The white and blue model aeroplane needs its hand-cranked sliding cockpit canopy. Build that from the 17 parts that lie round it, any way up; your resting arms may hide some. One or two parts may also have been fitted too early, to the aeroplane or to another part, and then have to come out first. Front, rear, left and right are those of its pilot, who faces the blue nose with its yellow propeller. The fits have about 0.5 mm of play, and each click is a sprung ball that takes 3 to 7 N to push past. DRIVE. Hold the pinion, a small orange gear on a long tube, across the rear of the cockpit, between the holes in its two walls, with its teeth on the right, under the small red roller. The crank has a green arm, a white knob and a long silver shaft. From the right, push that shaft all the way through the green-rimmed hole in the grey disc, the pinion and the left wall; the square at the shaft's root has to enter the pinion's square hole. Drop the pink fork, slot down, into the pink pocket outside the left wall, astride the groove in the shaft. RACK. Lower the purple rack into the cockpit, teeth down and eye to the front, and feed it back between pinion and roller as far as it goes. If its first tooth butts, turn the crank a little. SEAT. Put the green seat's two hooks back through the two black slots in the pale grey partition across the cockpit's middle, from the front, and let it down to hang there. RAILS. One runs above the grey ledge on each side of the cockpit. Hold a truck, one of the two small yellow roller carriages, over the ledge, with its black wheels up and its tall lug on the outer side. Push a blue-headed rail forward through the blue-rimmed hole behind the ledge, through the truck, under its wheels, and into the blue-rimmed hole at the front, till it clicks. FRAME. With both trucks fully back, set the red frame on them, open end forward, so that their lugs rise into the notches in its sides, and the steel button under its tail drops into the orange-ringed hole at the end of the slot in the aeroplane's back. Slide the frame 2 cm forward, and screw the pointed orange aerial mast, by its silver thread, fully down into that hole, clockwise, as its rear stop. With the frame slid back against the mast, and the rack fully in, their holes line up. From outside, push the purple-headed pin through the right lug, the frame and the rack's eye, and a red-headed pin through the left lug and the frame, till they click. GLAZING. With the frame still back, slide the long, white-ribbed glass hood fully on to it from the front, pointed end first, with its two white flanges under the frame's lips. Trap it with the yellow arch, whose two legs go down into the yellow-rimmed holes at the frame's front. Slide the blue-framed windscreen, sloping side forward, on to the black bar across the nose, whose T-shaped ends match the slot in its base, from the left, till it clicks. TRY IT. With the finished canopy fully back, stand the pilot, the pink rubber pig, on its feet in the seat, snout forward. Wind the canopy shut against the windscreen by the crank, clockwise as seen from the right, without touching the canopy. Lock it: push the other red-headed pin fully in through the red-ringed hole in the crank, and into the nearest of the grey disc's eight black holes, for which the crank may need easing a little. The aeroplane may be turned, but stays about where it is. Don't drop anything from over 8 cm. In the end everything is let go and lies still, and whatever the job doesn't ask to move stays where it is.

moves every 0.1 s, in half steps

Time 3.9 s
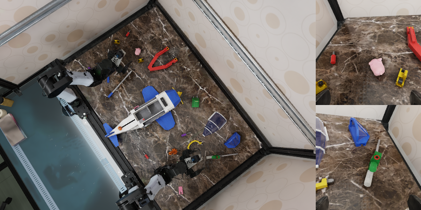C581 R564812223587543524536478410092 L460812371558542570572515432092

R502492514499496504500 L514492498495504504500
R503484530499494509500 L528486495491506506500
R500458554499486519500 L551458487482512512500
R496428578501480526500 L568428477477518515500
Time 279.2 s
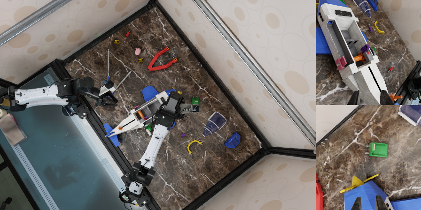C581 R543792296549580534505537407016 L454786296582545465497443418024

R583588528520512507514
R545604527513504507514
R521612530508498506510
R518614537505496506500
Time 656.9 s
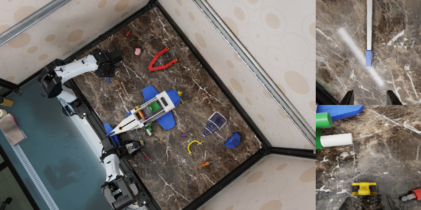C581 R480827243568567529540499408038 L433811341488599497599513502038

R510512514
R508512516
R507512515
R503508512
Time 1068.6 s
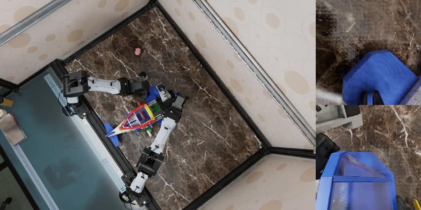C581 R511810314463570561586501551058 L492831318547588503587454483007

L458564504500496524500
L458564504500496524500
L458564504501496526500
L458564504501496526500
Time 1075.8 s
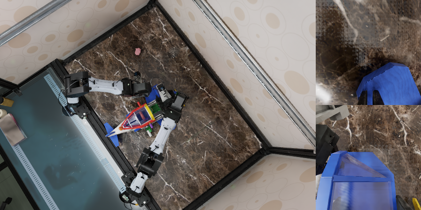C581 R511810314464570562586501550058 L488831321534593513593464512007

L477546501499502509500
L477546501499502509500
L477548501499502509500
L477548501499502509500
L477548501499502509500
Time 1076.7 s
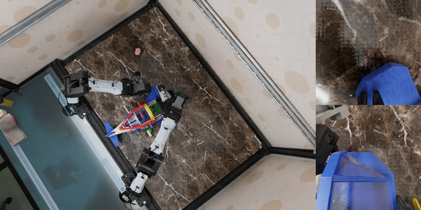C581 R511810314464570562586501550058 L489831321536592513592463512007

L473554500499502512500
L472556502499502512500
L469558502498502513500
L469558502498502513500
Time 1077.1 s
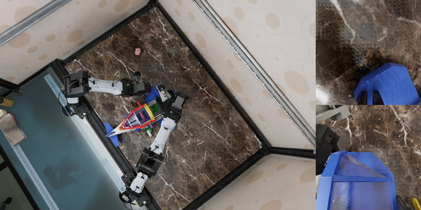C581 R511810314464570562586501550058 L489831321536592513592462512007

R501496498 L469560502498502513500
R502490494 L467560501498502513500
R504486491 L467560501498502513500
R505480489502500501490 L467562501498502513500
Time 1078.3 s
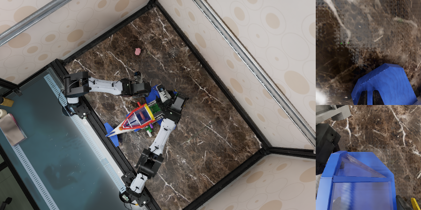C581 R511809314465569563587499550058 L490831321539591514591460511007

L457570501497502518500
L457570501498502520500
L457570501498502520500
L456570503498502520500
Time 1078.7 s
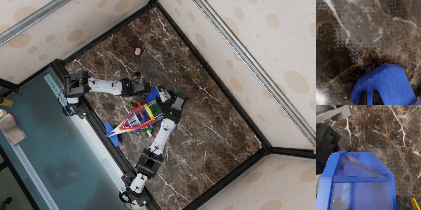C581 R511809314465569563587499550058 L490831321539591514591459511007

R498498503500500503508 L456570503498502520500
R493496507500500507500 L454572502498502520500
R491496509500500507500 L454572502498502520500
R491496509500500507500 L454572502498502520500
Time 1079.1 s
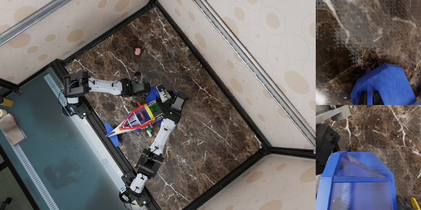C581 R512809314465569563587499550058 L490831321540591514590459511007

R491494509500500507500 L454574502498502520500
R497498505 L454574502496502522500
R502500501498500503500 L453574501496502522500
R503500500 L453572501496502522500
L453574501496502522500
L453574501496502522500
L452574502496502522500
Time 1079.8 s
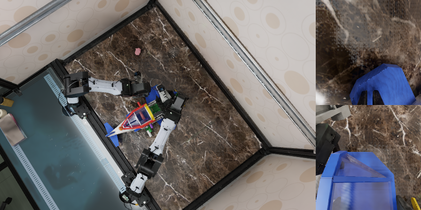C581 R512809314465570563587499550058 L490831321540591514590458511007

L452574502496502522500
L452576502496502522500
L452576502496502522500
L452574502496502522500
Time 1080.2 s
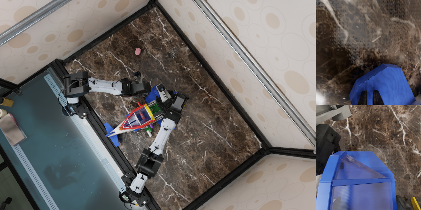C581 R512809313465570562587500550058 L491831321540590514590458511007

R502504501 L450574501496502522500
R501502506 L450574501496502522500
R497502508 L450574501496502522500
R498502506 L450574501495502524500
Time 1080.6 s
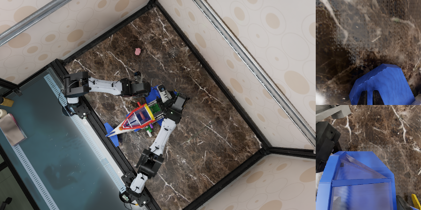C581 R512809313465571561587501549058 L491831321541590514590458511007

R498502506 L450574501495502524500
R497502508 L450574501495502524500
R497502508 L450576501495502524500
R497502508 L450576501495502524500
R497502508 L450576501495502524500
R497502508 L450576501495502524500
R498502506 L450576501495502524500
R498502506 L450576501495502524500
R498502506 L450576501495502524500
R498502506 L450576501495502524500
R498502506 L450576501495502524500
R498502506 L450576501495502524500
R498502506 L450576501495502524500
R498502506 L450576501495502524500
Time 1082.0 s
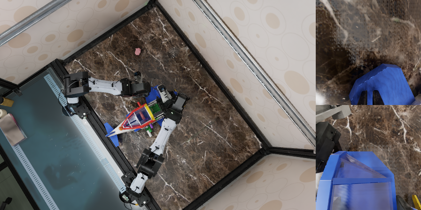C581 R512809313464570561587502550058 L491831321541590514590458511007

R498500506 L450576501495502524500
R499500504 L450576501495502524500
L450576501495502524500
L450576501495502524500
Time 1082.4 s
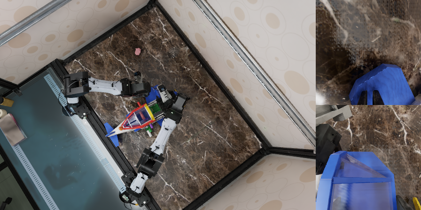C581 R512809313463569562586502550058 L491831321541590514590458511007

L450576501495502524500
R507500497497502498500 L450576501495502524500
R511498491494504501500 L450576501495502524500
R512498487493504503500 L450576501495502524500
R513498485492504504500 L450576501495502524500
R516498482492504504500 L450576501495502524500
R517502480489506505500 L450576501495502524500
R519502477490506500500 L450576501495502524500
R521504474492508497500 L450576501495502524500
R523504472493508493500 L450576501495502524500
R521504471495508489500 L450576501495502524500
R522502469495508489500 L450576501495502524500
R522502469493508490500 L450576501495502524500
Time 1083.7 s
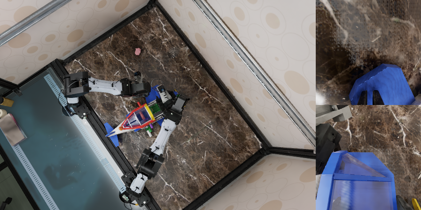C581 R512810313463568564586499550058 L491831321541590514590458511007

R523502467488508496500 L450576501495502524500
R523504467484508501500 L450576501495502524500
R524504466482508504500 L450576501495502524500
R524504466480508508500 L450576501495502524500
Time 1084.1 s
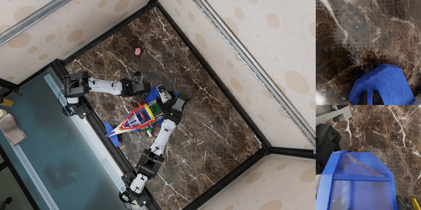C581 R512810313463568563587500550058 L491831321541590514590458511007

R526504464480508508500 L450576501495502524500
R522504469485506504500 L450576501495502524500
R522504469488506499500 L450576501495502524500
R522504469489506495500 L450576501495502524500
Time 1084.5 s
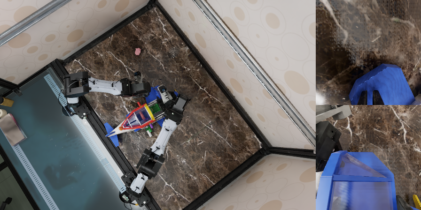C581 R512810312463569562587502550058 L491831321541590514590458511007

R523504467491506491500 L450576501495502524500
R524504466494506488500 L450576501495502524500
R524504466494508488500 L450576501495502524500
R524504463493508490500 L450576501495502524500
R524504463486508495500 L450576501495502524500
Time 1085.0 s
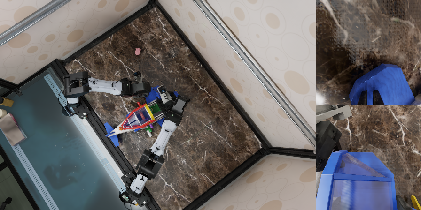C581 R512810312463567564587499550058 L491831321541590514590458511007

R525504461483508500500 L450576501495502524500
R524504463483508500500 L450576501495502524500
R524504463483506500500 L450576501495502524500
R525506461481508499500 L450576501495502524500
R525506461481508499500 L450576501495502524500
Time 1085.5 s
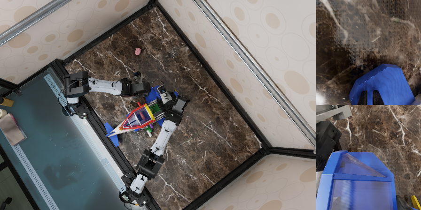C581 R512810312463568564587500550058 L491831321541590514590458511007

R524506463484508498500 L450576501495502524500
R526504464484508498500 L450576501495502524500
R523504467485506497500 L450576501495502524500
R523504467485506497500 L450576501495502524500
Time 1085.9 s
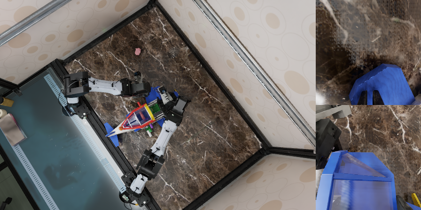C581 R513810312463568564587501550058 L491831321541590514590458511007

R522504469485506497500 L450576501495502524500
R522504469485506497500 L450576501495502524500
R522504469485506497500 L450576501495502524500
R522504469485506497500 L450576501495502524500
R522504469487506498500 L450576501495502524500
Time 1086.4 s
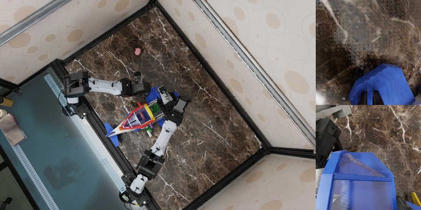C581 R513810311463568563587501550058 L491831321541590514590458511007

R521504471487506498500 L450576501495502524500
R521504471487506498500 L450576501495502524500
R521504471487506498500 L450576501495502524500
R521504471487506498500 L450576501495502524500
R521504471487506498500 L450576501495502524500
R520504472487506498500 L450576501495502524500
R515504476490506497500 L450576501495502524500
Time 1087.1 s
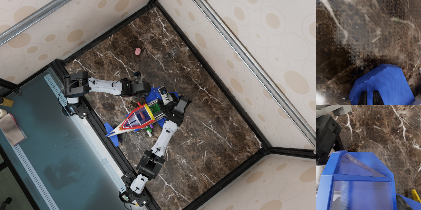C581 R514810310463569562587502550058 L491831321541590514590458511007

R514504480490506497500 L450576501495502524500
R513504482491506499500 L450576501495502524500
R513504482491506499500 L450576501495502524500
R513504482491506499500 L450576501495502524500
R513504482491506499500 L450576501495502524500
R513504482491506499500 L450576501495502524500
R513504482491506499500 L450576501495502524500
R515502479490506500500 L450576501495502524500
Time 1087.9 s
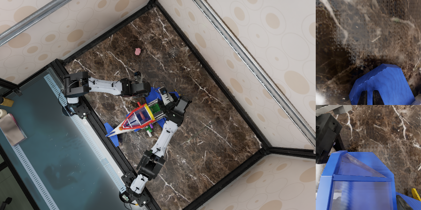C581 R514810310463570562587502550058 L491831321541590514590458511007

R517498476490504503500 L450576501495502524500
R517498476492504501500 L450576501495502524500
R517498476494504501500 L450576501495502524500
R516498477498506496500 L448576500497502525500
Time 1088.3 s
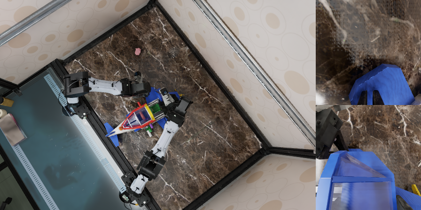C581 R515810308463571560587503550058 L491831321541590514590457511007

R517498476499506494500 L448576500497502525500
R519500474500506493500 L447576502497502525500
R514498480502504494500 L447576502497502525500
R508498489502502497500 L447576502497502525500
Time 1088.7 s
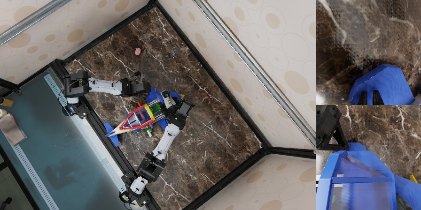C581 R517810305465572560588502548058 L491831321541590514590457511007

R506500492500502500500 L447576502497502525500
R507498490499502502500 L447576502497502525500
R508498489499502504500 L447576502497502525500
R508500489 L447576502497502525500
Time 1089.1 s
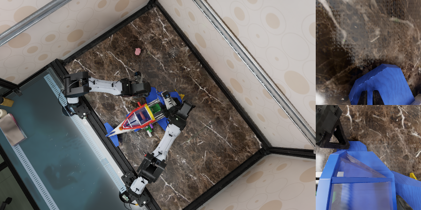C581 R518810304464572560587503549058 L491831321541590514590457511007

R509498487499502502500 L447576502497502525500
R509498487501502498500 L447576502497502525500
R510498485502502494500 L447576502497502525500
R510500483502502494500 L447576502497502525500
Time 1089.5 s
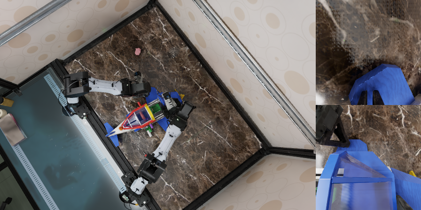C581 R518810302464572560587503549058 L491831321541590514590457511007

R510498483503502492500 L447576502497502525500
R508498489502502497500 L447576502497502525500
R506498495503502500500 L447576502497502525500
R506498495500502503500 L447576502497502525500
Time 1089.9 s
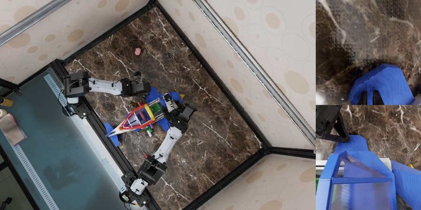C581 R520810300465572560588503548058 L491831321541590514590457511007

R506500492499502504500 L447576502497502525500
R507500490 L447576502497502525500
R508500489 L447576502497502525500
R509502487500502497500 L447576502497502525500
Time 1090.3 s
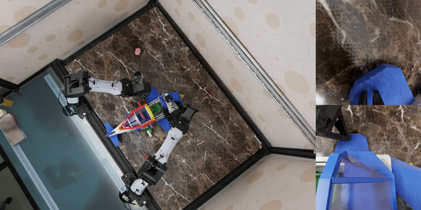C581 R520810299464572560587503549058 L491831321541590514590457511007

R510502485502504494500 L447576502497502525500
R514504480500504493500 L447576502497502525500
R516506477500506493500 L447576502497502525500
R518506471495506497500 L447576502497502525500
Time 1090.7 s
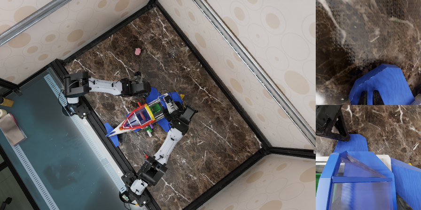C581 R520810299465571561587501549058 L491831321541590514590457511007

R521508468493506500500 L447576502497502525500
R521508468490506500500 L446576500497502525500
R519508470490506500500 L444576502496502526500
R517508473491506499500 L500500500500500500500
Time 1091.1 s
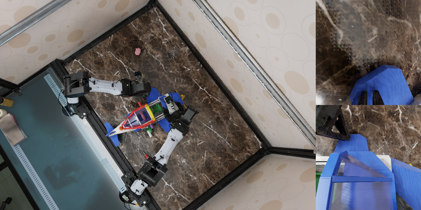C581 R521810298465571561587501548058 L492831321542590514589456511007

R517506476492504497500 L501498498
R517506476494506498500
R517506476494506498500
R516506474491506499500
R516508474491506499500
R516508474491506499500
R516506474491506499500
R504500484497502500490
R497494490500498503490
R496494492
R486490495502496504490
R481486499504494505490
R477484501505494506490
R476482503505494506490
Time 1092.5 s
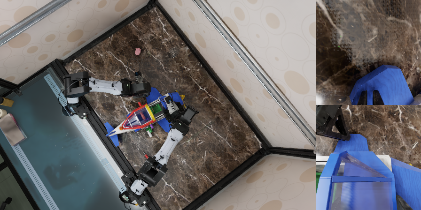C581 R521810298465571561587501548058 L492831321542590514589456511007

R479486502505494506514
R482488502504494505507
R484490501504496505512
R479492505502494504505
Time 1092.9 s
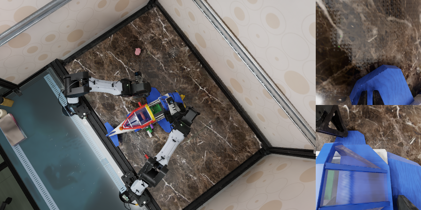C581 R523810296466572561588502547069 L492831321542590514589456511007

R477492508503494502507
R476492510503494502500
R472490512505494503500
R471490513507492505500
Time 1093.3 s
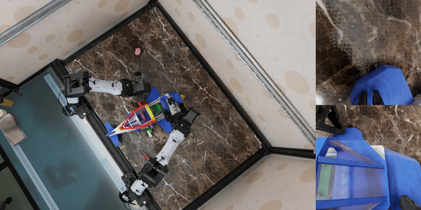C581 R524810296468573561589501546074 L492831321542590514589456511007

R469490512507492505500
R469488512507492505500
R469488512507492505500
R471490513507492505500
R469490512507492505500
R471488513507492505500
R469490512507492505500
R469490512507492505500
R469490512507492505500
R471490513507492505500
R471490513507492505500
R472490512507492505500
R472490512507492505500
R472490512507492505500
R472490512507492505500
R472490512507492505500
R475490511507494505500
R476490510504494505500
R478492506504496505500
R480494503502496504500
